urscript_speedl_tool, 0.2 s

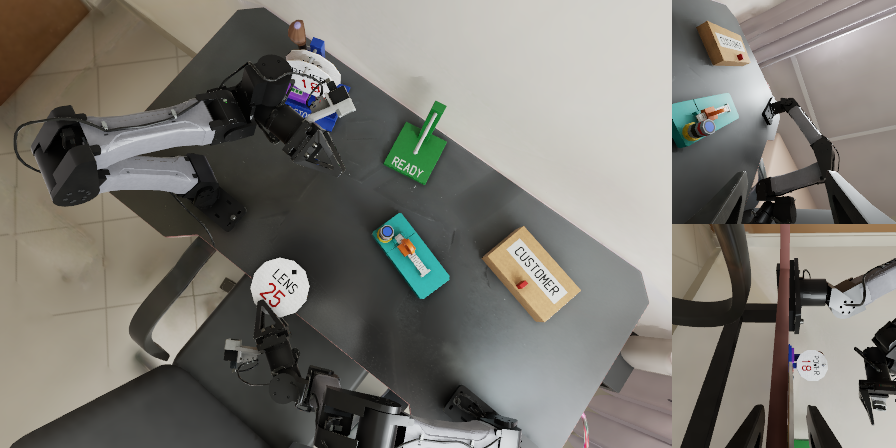R -162 953 0, -35 1 94, -2 -100 0, 31. L 2 713 241, 76 16 -63, -12 -92 -37, 59. Camera 952, 0 98 19, 100 0 0

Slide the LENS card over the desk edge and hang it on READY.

speedl(in_tool([0.001, -0.002, -0.001, 0.00, 0.00, 0.00]), a=5) # right
rq_move(182) # right
speedl(in_tool([-0.006, -0.005, 0.004, 0.01, -0.02, -0.04]), a=5) # left
rq_move(88) # left
